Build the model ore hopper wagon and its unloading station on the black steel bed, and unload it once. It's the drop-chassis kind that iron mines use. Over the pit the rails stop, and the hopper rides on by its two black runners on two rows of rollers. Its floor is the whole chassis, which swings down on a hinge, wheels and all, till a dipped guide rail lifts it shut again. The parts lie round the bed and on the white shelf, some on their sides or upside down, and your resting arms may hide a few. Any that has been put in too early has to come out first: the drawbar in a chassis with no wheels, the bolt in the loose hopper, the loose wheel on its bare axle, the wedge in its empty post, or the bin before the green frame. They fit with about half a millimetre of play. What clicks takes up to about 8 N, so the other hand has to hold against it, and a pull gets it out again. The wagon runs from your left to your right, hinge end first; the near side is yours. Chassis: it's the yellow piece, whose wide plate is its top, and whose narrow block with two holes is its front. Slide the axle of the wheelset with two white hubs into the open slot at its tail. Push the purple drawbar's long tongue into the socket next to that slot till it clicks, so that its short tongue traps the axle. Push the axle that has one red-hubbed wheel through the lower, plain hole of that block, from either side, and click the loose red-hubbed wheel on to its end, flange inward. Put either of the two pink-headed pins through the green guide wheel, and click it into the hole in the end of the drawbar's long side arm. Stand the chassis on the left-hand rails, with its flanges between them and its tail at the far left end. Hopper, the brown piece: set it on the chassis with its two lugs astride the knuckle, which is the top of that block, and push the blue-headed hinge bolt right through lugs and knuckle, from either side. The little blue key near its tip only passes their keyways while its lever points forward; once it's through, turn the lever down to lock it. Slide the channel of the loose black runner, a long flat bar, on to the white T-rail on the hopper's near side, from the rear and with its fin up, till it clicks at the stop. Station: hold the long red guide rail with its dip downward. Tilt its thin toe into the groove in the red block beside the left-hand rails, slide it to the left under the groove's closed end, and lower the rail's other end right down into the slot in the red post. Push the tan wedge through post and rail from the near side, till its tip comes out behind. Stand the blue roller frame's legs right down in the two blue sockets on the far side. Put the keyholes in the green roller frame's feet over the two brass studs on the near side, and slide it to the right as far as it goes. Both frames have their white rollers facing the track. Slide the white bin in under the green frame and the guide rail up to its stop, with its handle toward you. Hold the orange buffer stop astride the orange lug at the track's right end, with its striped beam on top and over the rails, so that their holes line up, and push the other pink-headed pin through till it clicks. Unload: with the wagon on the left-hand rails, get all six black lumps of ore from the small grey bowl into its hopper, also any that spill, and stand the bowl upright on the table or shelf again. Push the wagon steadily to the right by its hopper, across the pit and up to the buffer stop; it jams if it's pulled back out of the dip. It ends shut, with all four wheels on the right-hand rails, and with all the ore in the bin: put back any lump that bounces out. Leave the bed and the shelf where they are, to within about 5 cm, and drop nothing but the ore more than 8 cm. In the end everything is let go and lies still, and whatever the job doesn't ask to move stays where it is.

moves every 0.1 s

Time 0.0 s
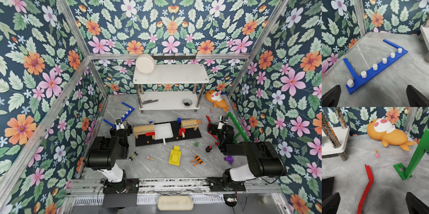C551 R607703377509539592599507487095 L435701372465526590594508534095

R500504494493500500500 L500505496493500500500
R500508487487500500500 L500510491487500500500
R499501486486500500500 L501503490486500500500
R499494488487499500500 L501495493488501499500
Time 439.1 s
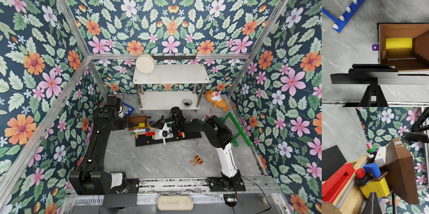C551 R490694364403518486478408531000 L453668348505595530599492512010

L493515441482502503491
L494512449484501502491
L495512448484499502491
L495514446483497502491
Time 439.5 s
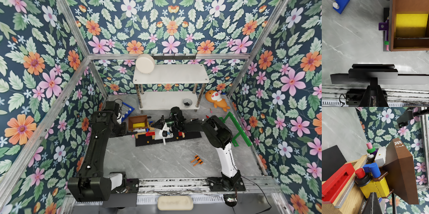C551 R490694364403518486478408531000 L451672337503598519599495512010

L495514447483497501491
L497516461487492501491
L499518476492486501491
L507522496497489500491
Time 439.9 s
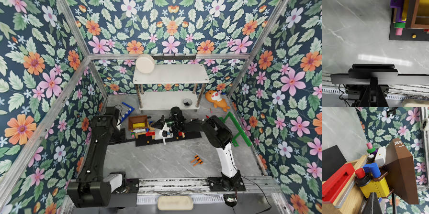C551 R490694364403518486478408532000 L450676329501599511598497520010

L512520511501493500491
L514517520504496499491
L511515519504497500491
L507513516502500500491
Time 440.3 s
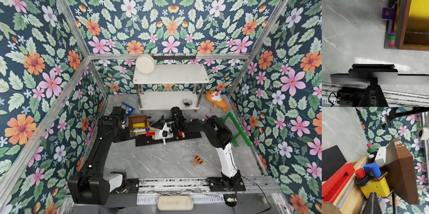C551 R490694364403519486478408532000 L455681336501599516598496521010

L505510513501503501491
L503509511499505501491
L503508508498506501491
L502506505498507501491
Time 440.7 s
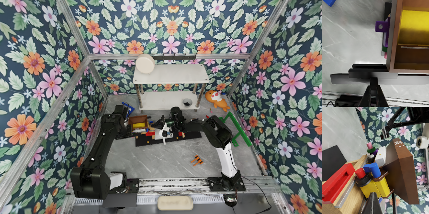C551 R490694364403519486478408532000 L455683341501598518598496518010

L502504502499507501491
L500504499496504501491
L498506497493502501491
L496507495490500501491
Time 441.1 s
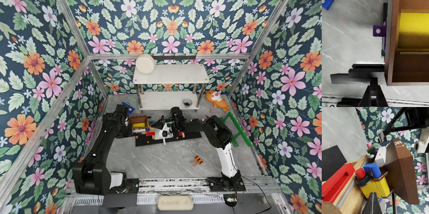C551 R490694364403519486478408532000 L456686343501599515599497515010

L497503494492500500491
L498498493495500500491
L498497491496500500491
L499496490496500500491
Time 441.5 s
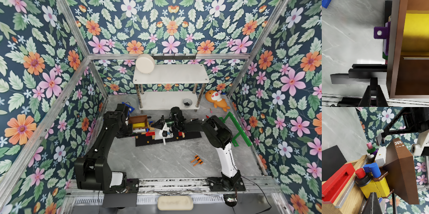C551 R490694364403519486478408532000 L455687344501599513599497515010

L499497490496500500491
L499497490496500500491
L499497492497500500491
L500498493
